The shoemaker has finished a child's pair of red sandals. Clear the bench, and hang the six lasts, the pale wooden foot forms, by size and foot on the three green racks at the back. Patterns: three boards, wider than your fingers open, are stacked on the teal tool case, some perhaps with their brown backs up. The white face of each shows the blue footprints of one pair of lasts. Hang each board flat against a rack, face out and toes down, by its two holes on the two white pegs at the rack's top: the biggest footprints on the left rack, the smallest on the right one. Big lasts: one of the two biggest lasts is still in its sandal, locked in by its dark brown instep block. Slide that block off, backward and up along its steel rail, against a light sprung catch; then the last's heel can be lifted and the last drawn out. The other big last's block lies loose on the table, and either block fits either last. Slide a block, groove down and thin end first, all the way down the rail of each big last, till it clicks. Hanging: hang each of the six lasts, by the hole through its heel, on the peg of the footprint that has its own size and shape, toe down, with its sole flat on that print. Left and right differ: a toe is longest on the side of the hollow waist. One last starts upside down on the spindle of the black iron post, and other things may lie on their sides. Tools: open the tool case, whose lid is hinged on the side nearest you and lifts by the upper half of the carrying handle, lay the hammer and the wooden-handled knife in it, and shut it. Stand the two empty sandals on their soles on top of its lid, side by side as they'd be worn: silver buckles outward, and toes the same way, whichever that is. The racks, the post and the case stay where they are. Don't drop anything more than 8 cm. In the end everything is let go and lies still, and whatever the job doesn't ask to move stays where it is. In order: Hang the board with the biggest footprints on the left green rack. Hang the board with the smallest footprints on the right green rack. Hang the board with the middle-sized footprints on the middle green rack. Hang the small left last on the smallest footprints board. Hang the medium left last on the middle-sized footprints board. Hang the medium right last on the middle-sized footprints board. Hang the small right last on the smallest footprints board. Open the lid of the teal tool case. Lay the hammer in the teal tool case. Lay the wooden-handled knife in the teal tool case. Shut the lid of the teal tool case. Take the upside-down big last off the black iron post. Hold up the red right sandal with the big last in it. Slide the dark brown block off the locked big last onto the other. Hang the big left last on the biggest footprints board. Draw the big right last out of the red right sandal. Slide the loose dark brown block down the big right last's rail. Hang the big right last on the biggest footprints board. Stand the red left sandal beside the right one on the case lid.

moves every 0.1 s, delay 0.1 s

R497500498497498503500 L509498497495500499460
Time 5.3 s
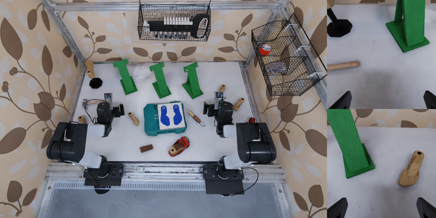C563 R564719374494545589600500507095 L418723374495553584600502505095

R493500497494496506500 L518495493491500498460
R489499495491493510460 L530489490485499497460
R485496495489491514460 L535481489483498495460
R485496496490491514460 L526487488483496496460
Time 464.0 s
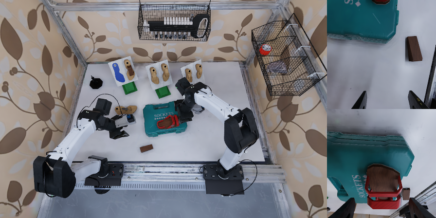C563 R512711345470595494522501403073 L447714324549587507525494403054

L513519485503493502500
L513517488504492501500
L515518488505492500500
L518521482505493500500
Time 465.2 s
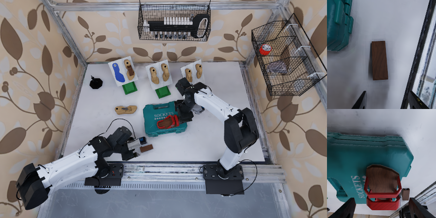C563 R513711345470595494522501403073 L459726304547587511529497404054

L506510510504495499500
L506511510504496499500
L507510510504497499500
L506508510504497499500
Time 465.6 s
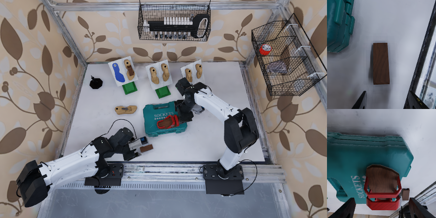C563 R513711345470595494523501403073 L460729305546588512531497405054

L506504509505498498500
L504503509505498498500
L503503507504498499500
L502503507504498499500
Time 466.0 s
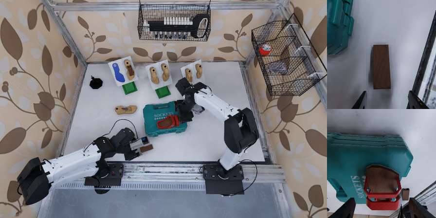C563 R513711345470595494523501403073 L461729306547587513531497405054

L501503507504498500500
L501503507504498500500
L501502506503498500500
L501501504
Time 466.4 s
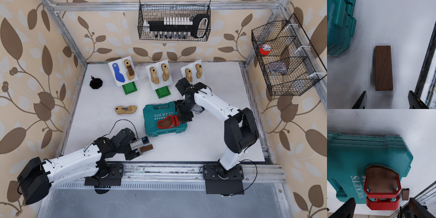C563 R513711345470595494523501403073 L461730307547587515532499405054

L501500502
hold
hold
hold
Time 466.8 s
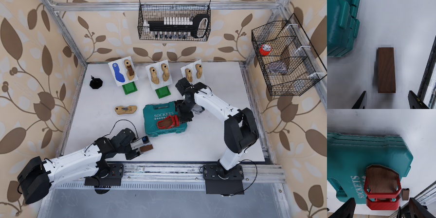C563 R513711345470595494523501403074 L462730307547587517533501406054

hold
L503506501
L505511502
L507513502
L507507503
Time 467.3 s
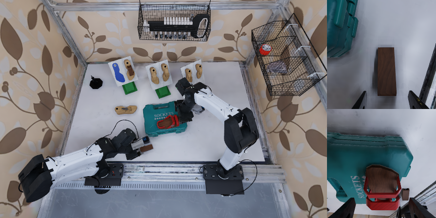C563 R513711345470595494523501403074 L462734307545588515533500405054

L508502505502500497500
L509501505502500497500
L507505504
L507507503
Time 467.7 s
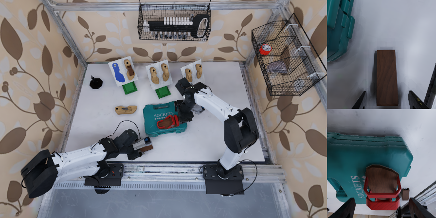C563 R513711345470595494523501403074 L464735308546587516532500405054

L507506504
L507504503
L505501503
L504499502
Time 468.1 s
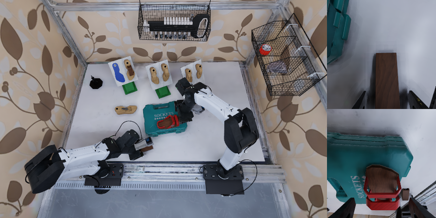C563 R513711345470595494523501403074 L465737308546587516532500405054

L502499502
hold
hold
hold
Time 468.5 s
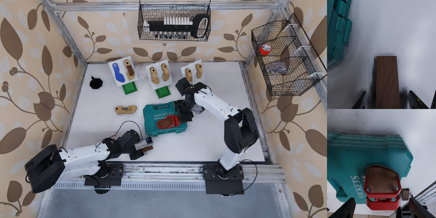C563 R513711345470595494523501403074 L465737309547587516532500405054

hold
L500500500500500500460
L500500500500500500460
L500500500500500500465
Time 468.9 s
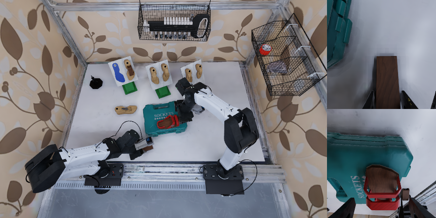C563 R513711345470595494523501403074 L466737309547587516532500405025

L500500500500500500476
L500500500500500500476
L500500500500500500476
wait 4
L502494502501500499490
L504489503502500498490
L504477503502500497490
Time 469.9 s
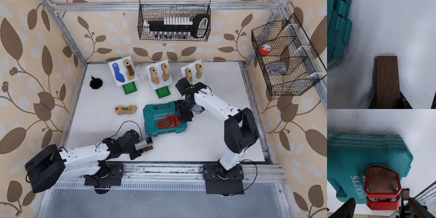C563 R513711345470595494523501403074 L466737309547587517532500405025

L503466502
L500462503502501499490
L494466503
L479469501499503506490
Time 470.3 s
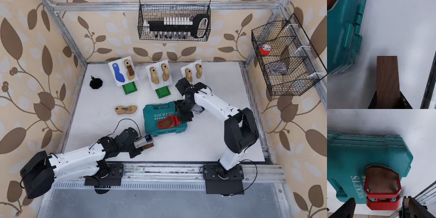C563 R513711345470595494523501403074 L467727310551584520533503405025

L468467500499505508490
L463467503498507510490
L462471504497510511490
L462480503495511512490
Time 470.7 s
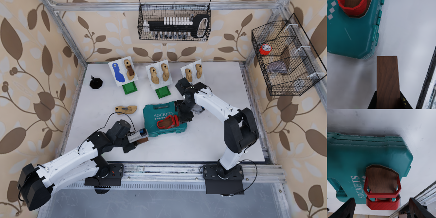C563 R513711345470595494523501403074 L457716316545587522534506406025

L465482505496512511490
L468481508497513509490
L470479513498513507490
L481484507498512504490
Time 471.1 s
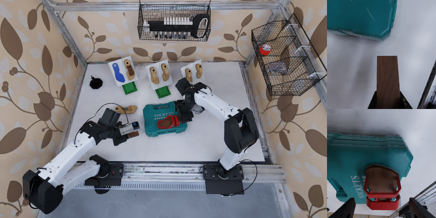C563 R513711345470595494523501403074 L446711322535592518531507405025

L482487509498511505490
L481488512498511506490
L475485522498508507490
L480487518499507505490
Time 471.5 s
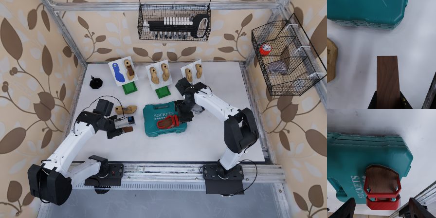C563 R513711345470595494523501403074 L439708329530594515525507404025

L480489519499507506490
L479492521497507506490
L475491528496506507490
L482492520497505505490
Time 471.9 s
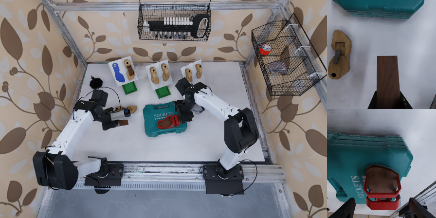C563 R513711345470595494523501403074 L432707339525596512522507403025

L482494519497505506490
L481496520496505506490
L476497529495504508490
L482497521496503506490
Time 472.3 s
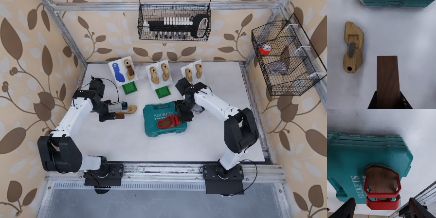C563 R513711345470595494523501403074 L426707348519598510520506402025

L483499520495503506490
L482501521494503507490
L478503529493502508490
L478507528492501508490
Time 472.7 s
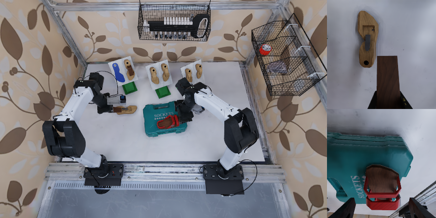C563 R513711345470595494523501403074 L421708359513599507518505402025

L481508521492501508490
L485506512493501507490
L492508503494502505490
L497510497495502503490
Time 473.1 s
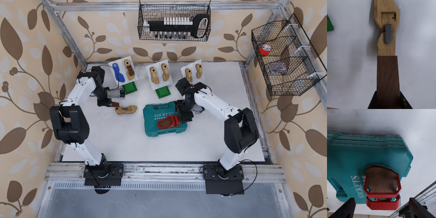C563 R513711345470595494523501403074 L417712367505600503518502402025

L500511496496502502490
L501510496497502501490
L501512494496502500490
L502512494496502500490
